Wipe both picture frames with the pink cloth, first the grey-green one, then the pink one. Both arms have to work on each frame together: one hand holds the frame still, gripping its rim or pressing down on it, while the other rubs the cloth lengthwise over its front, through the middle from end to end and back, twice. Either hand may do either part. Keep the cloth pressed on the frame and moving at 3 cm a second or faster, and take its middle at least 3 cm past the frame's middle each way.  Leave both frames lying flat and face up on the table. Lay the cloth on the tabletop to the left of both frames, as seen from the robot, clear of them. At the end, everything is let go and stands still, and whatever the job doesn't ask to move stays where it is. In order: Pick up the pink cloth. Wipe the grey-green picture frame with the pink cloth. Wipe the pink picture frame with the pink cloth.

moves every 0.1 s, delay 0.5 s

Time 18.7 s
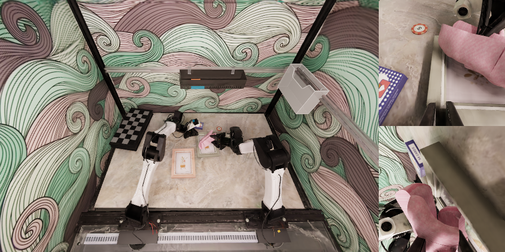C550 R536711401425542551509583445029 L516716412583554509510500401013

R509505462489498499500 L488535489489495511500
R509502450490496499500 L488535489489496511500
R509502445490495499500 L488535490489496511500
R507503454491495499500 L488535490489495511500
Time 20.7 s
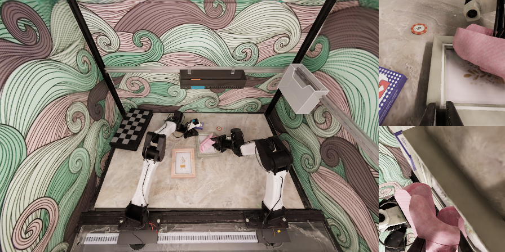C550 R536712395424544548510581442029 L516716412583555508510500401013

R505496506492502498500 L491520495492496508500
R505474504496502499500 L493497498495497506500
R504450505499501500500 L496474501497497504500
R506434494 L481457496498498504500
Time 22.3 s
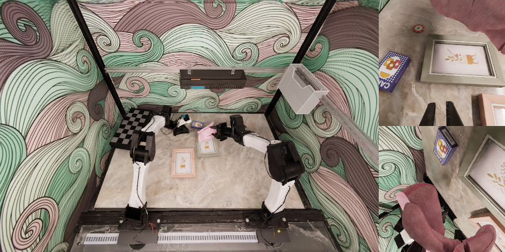C550 R534688397430550552510578438029 L499699403581559507511497401013

R489481477504502503500 L472483471502502499500
R487486485506503503500 L473486472503503499500
R486492493506503503500 L475490471503503498500
R484498493506503503500 L474494468502503498500
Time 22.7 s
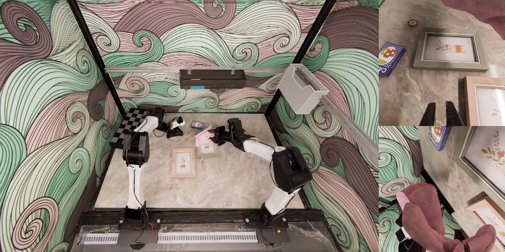C550 R529685388431550551511578438029 L490696396581559507510498400013

R485499495505502503500 L475494472502502498500
R492498499504503503500 L483490480502502498500
R496501505504503503500 L491493484502502498500
R497502507504503503500 L495495487502502498500
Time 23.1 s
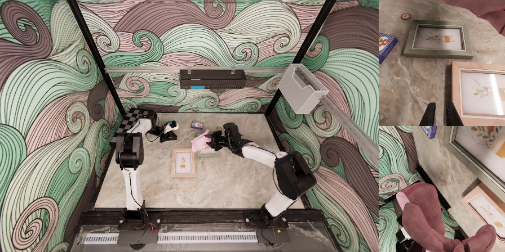C550 R524686380431552551511577437029 L481696388581559506508498400013

R497504507503502502500 L496498488
R497503505503501502500 L495497492
R497500504503501502500 L495496495503500499500
R497497505504501503500 L495496495
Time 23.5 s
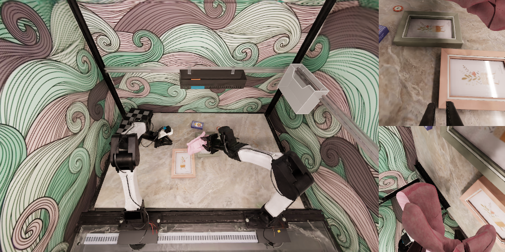C550 R519687377431550552511578438029 L474699381581559505507498400013

R496496505504501503500 L495496495
R496496505504500503500 L495497495
R497494505504500503500 L495495496
R498492504504500503500 L495493497
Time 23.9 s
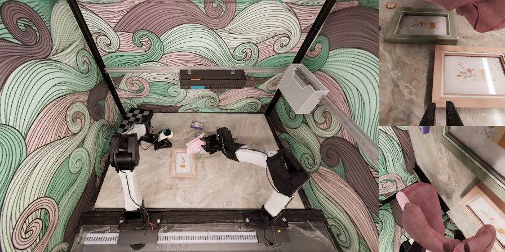C550 R518691379432551553510578438029 L474702378581559503505497400013

R498489503504500503500 L496491497
R498488503504500503500 L496491497
R499488503504500503500 L496491497
R499488503504500503500 L496491496
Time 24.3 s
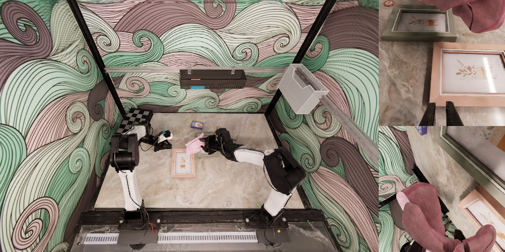C550 R517693380432551553510578438029 L473704377581559503505498400013

R499488503504500503500 L496491496
R499488503504500503500 L496491496
R499488503504500503500 L496490497
R499489502504500503500 L496490497
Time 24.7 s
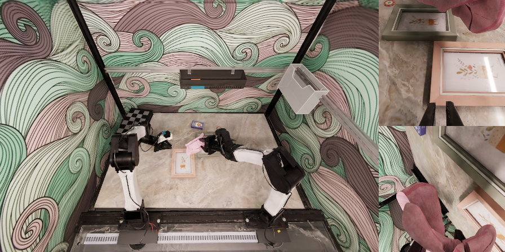C550 R517694380432551553510578438029 L473705377581559503505499400013

R499491501503500502500 L497490497
R500494500 L498490497
R501496499 L499490496
R501496499 L499490496
R501496499 L499490497
R501497499 L499490497
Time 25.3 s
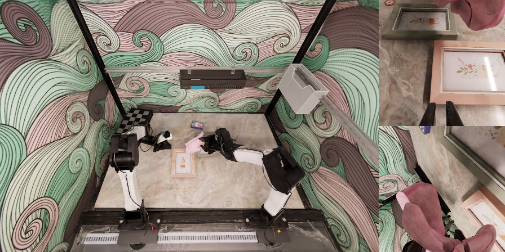C550 R516692381431549554509579440029 L472705377581559504505499400013

R501496499 L499490497
R501496499 L499490497
R501496499 L499490497
R501497499 L499490497
R501497499 L499491498
R501497499 L499494497
R501497499 L499498497
R501497499 L500500497
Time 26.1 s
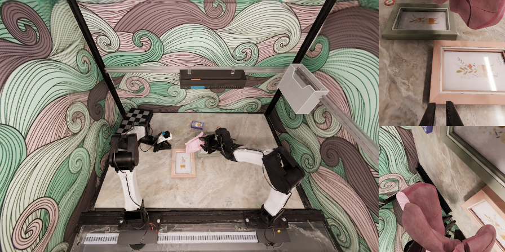C550 R516692381431548555508580440029 L472705377581559504505499400013

R501497499 L500500497
R501497499 L500500498
R501497499 L500500498
R501497499 L500500498
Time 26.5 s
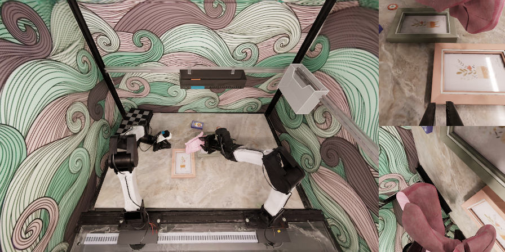C550 R516692381431548555508580440029 L472702377581558505505501400013

R501497499 L500500498
R501498499 L500500498
hold
hold
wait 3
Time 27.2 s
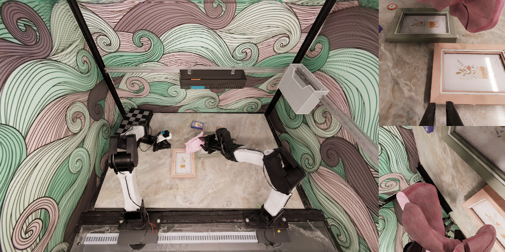C550 R516691381431547555508580441029 L472702377581558505505501400013

R486504497 L505508502500501500500
R472507494 L511515503
R473507495 L511514503
R469515496 L512520504
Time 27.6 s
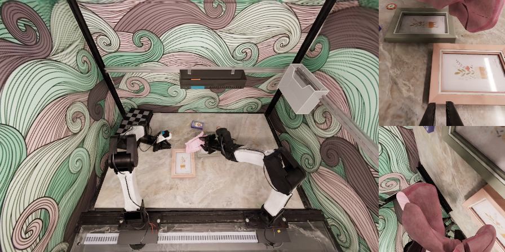C550 R516691380431547555508580441029 L472702377581558504505500400013

R470521501499503500500 L513524504
R469522503499504500500 L512527504
R473524502 L510528503
R482521505 L508526503
R489519508501503500500 L506523503
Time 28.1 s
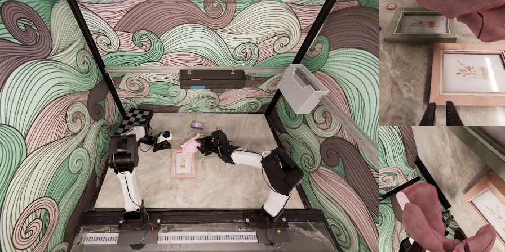C550 R510691377429547553509580441029 L473703377581558505505501400013

R490518507 L506521502
R490517505 L506520501
R490516504 L506519500
R492513504 L506517500
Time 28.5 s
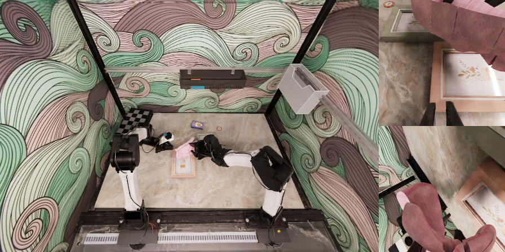C550 R502698374430548553509579440029 L475707378582558505505501400013

R493513504 L506518499
R495514504 L506519499
R495516503 L505521499497501500500
R495518502 L505521499497501500500
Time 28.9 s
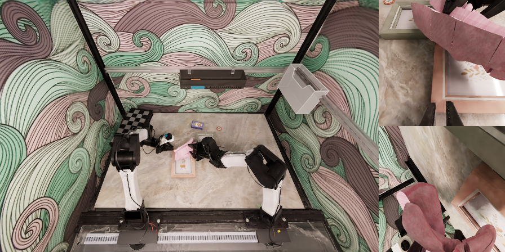C550 R500702375431548554508580440029 L475710378582558506505502400013

R496516502 L505519499
R496515501 L505515500
R497513501 L505513500
R497513501 L505513499
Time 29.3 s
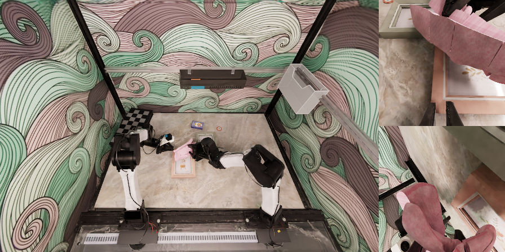C550 R499703376431547555507580441029 L475711378582558506505502400013

R497514500 L505513499
R497514500 L505513499
R497514500 L505513499
R497514500 L505513499
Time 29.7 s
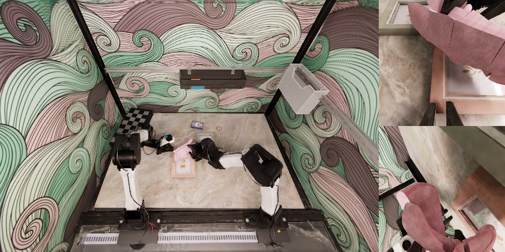C550 R499704376431546555507581441029 L475713378582558505505501400013

R497514500 L505511499
R498512501 L503507499
R498505502 L501502500
R499502502
R500502501
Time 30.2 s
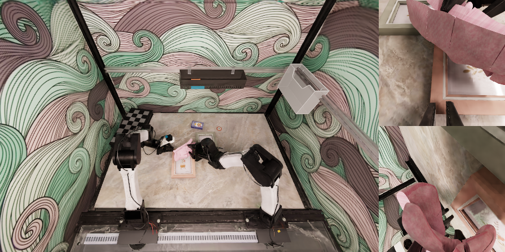C550 R499704376431546556507581441029 L476714378582558505505501400013

R500502501
R499502501
R499502501
R500502501
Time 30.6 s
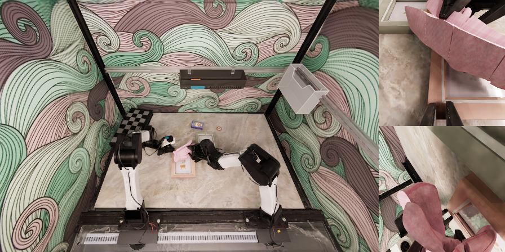C550 R498707376431547555507580441029 L477715378582557504504500400013

R500502501
R500502501
R500502501
R499502501
R502511498498500497500 L497513494497500504500
R506521495495500495500 L494524487494500507500
R506520489495500495500 L492528486493500509500
R506520483494499495500 L490532486492500511500
R507520469493497496500 L489531488492500512500
R508520457491495496500 L489531489492500512500
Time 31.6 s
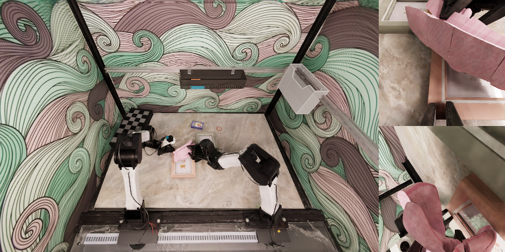C550 R498707376431547555507580441029 L477715378582557504505500400013

R510520445489494495500 L489531490492500512500
R510520440488493494500 L489530491492500512500
R511520451488494494500 L489530491492500512500
R512520454489495494500 L489531491493500512500
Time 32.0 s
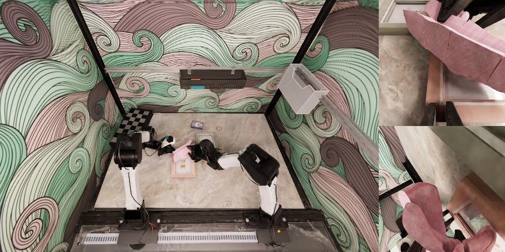C550 R498707375431547556507581441029 L477716377583556504504500400013

R513520454489495495500 L489531492493500512500
R513519455489495494500 L489531493493500512500
R512519461490495494500 L489531494493500512500
R511518480495498494500 L489531493493500512500
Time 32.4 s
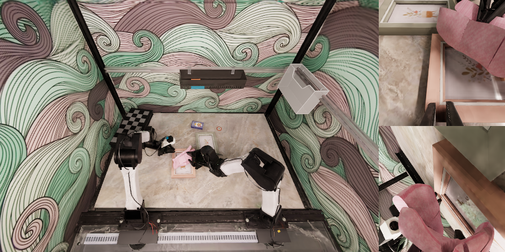C550 R498707363428547551509579439029 L477716378583555503504499400013

R511517493499500495500 L489531492494500513500
R509516509504501496500 L488531491494500513500
R507515522509503497500 L488531490494500513500
R506514535511504496500 L488531490494500513500
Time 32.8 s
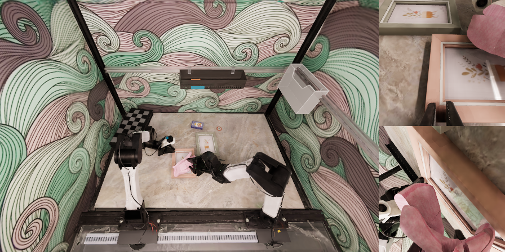C550 R498707353425549546511577437029 L478716378583555503504499400013

R507513544510506495500 L488531489494500513500
R510512538508506494500 L488531489494500513500
R512514537504506492500 L488531488494500513500
R511516536501506491500 L488531487494500513500
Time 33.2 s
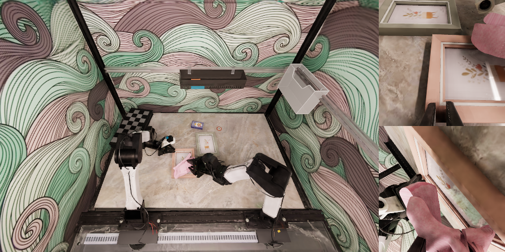C550 R498708352425547546510578438029 L478716378584555503504498400013

R510517532495505491500 L488531486494500513500
R512519524490504490500 L488531486494500514500
R512520504487501490500 L487531486493500514500
R511520490486499491500 L487531487493500514500
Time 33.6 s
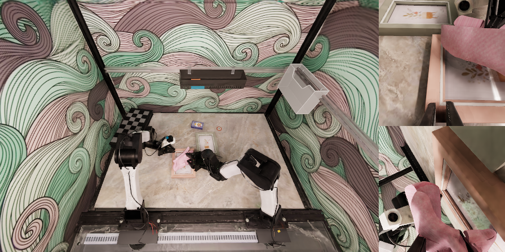C550 R496708364426539554506584446029 L478716378584555503504498400013

R511519472486497493500 L487531488492500514500
R512518459487495494500 L487531489492500514500
R514519448487494494500 L487531490492500514500
R511519440487492495500 L487531491493500514500
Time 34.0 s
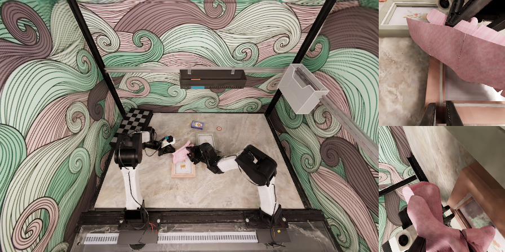C550 R497707374430542558505584446029 L478716377584554503504500400013

R509518450488493495500 L487531491493500514500
R510518452489494495500 L487531491493500514500
R510517452489494495500 L487531492493500514500
R511517455490494495500 L487530493493500514500
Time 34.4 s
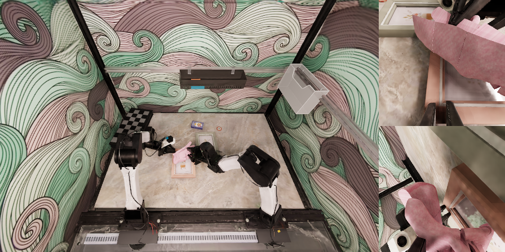C550 R498708371430546555507581441029 L478716377584554504504500400013

R511516462490495495500 L487530494493500514500
R510515481495498496500 L487531493493500514500
R509515492499499496500 L487531492493500514500
R506513508505500497500 L487531491494500514500
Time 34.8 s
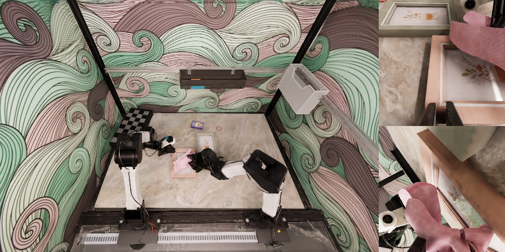C550 R499708358427548549510578438029 L478716377584554504504500400013

R505512522510502497500 L487531491494500514500
R504511535511503497500 L487531490494500514500
R505510543511505496500 L487531489494500514500
R509511537508505494500 L487531489494500514500
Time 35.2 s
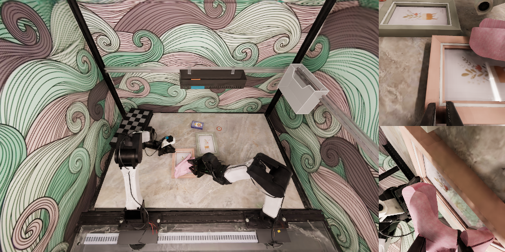C550 R499708352426549545511576436029 L478716378584554503504499400013

R511513535504506493500 L487531488494500514500
R511514535501506492500 L487531487494500514500
R510516532495505491500 L487531486494500514500
R511518525491504490500 L487531486493500515500
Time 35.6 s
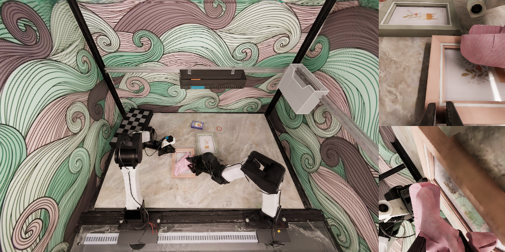C550 R497708357424543550508582443029 L478716378584554503504499400013

R510514513490502492500 L488525491494500513500
R507509505490500494500 L490519495496500511500
R505485501493500496500 L493496499498500508500
R504459501495500498500 L496473503500500505500
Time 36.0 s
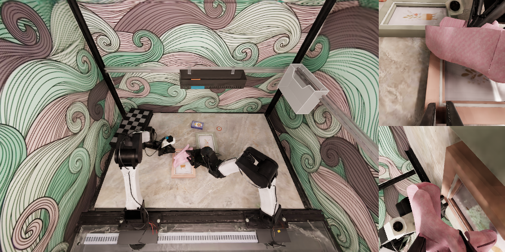C550 R496707370427539557505585448029 L478716377585553503504499400013

R505450500 L487460504501492504510
R504445500 L479447506503483502510
R497459495500496498500 L472441506504478501515
R490477488499492493500 L465445510505475500510
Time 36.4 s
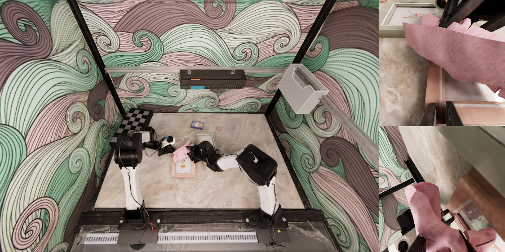C550 R497708376431545557507582443029 L478716377585553503504499400013

R491489487499492491500 L470461512504479501506
R481491480500490490500 L470468509503480500511
R473493475501488489500 L469468507503479500511
R474494477501489490500 L470470507504481501506
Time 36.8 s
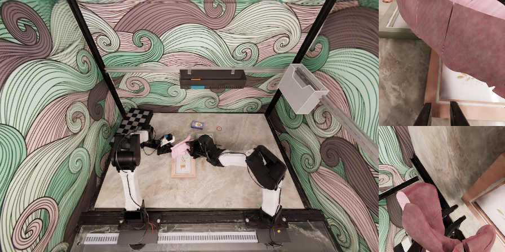C550 R496695376431546557507581442029 L476708376583556508511497401025

R472499478501489489500 L466465507505480501511
R474510478500490487500 L463465507506479501510
R479514482500492487500 L467471505505481501505
R477514479500491486500 L463471504505480501511
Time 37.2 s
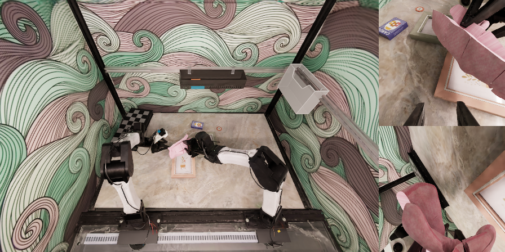C550 R491691374431550552515580442029 L468697377580554526532498405040

R475513479501490486500 L462470504505479501511
R479510483501492488500 L464473503505481502506
R478514481501491487500 L461472502505480502511
R478518480501491486500 L459472501506479502511
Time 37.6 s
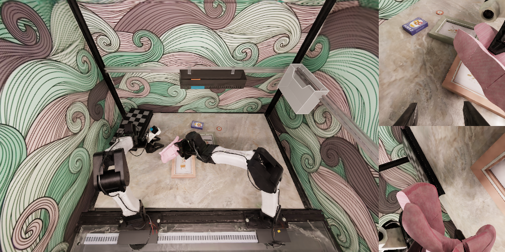C550 R480688367429554545527580447029 L459690377574553541550497413053

R481517484501492487500 L463476501505481502505
R480521481501491487500 L460475500505479502511
R480524480501490486500 L458474500506478502510
R484522484502491487500 L461477499505480503506
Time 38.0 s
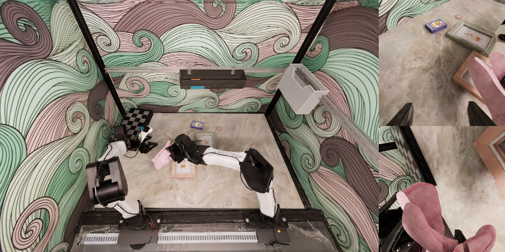C550 R470690360429559539538578451029 L449685376566552554565496424066

R485524484502491487500 L464477500506481503511
R489524485501492488500 L468479501506483503511
R489522488501492489500 L470482500505483503505
R492520489501493490500 L472481501506485504500
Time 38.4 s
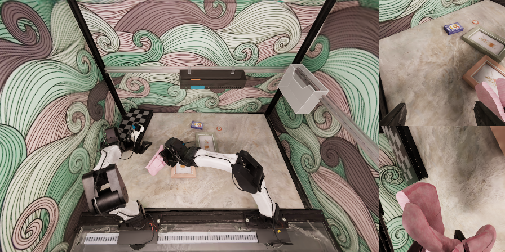C550 R460694355432565534549575455029 L439680374556551566578495437081

R496518491501493490500 L479482502506489505500
R498516492501494491500 L484483503506492505500
R500514494501494491500 L487485503506494505500
R500513494501495492500 L489485502505496505500
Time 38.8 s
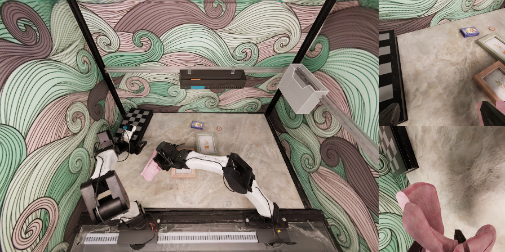C550 R453700350434570529558571461029 L430678373545550574587494452094

R501513494501495492500 L489485502506496505500
R501513493501495492500 L489484502506496506500
R501513493501495492500 L490484502506496506500
R502511495500496493500 L490485502506497506500
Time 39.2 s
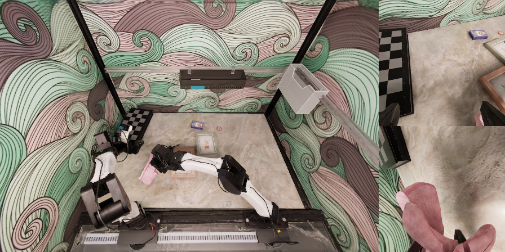C550 R449704348437573526564568465029 L427677373539550578591493459094

R504508496500497494500 L490485502506497506500
R506507497500498495500 L490485502506497506500
R506506498500498496500 L490485502506497506500
R505505498500498496500 L490485502506497506500
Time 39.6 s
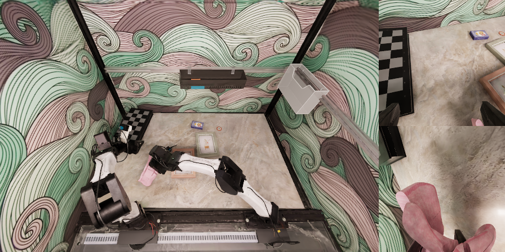C550 R447706346438575524568566468029 L427677373538550578591493460094

R505505498500498496500 L490485502506497506500
R506505498500498496500 L492486502505497505500
R505505498500498496500 L495490502504498504500
R505505498500498496500 L497495502
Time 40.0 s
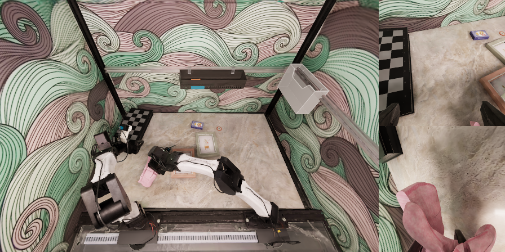C550 R447707346440576524570565469029 L427677373538550578591493460094

R505505498500499496500 L498498502
R505505498500499496500 L498499501
R505505498500499496500
R505505498500499496500
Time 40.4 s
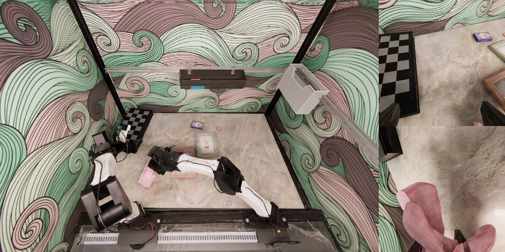C550 R447707346440576524570565470029 L425674373535548581592498462094

R505505498500499496500
R504504498500499497500
R503504499
R502503499
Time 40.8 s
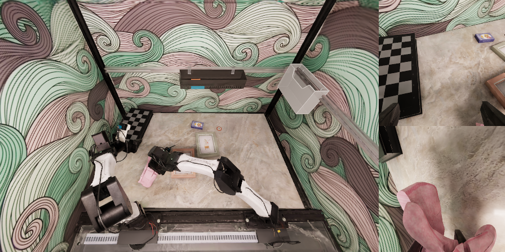C550 R447707346440576524570565470029 L424673373534548581593499462094

R501502500
R501502500
R501502500
R501502500
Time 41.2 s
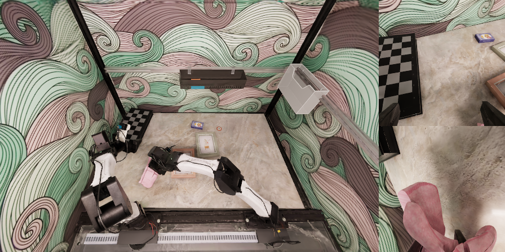C550 R448708345441578523571563470029 L424673373534547581593499462094

hold
R501502500
R501502500
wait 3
R501503500500500500514
R501504500500500500514
R501501500500500500523
R501499500500500500515
R503486499500500499520
R504472498500500500513
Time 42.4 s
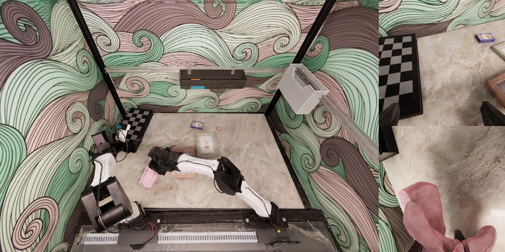C550 R448708345442578523572563470031 L424673373533547582593500462094

R510451496500500500519
R515433494500500501513
R524419490500500502520
R519426492501500504513
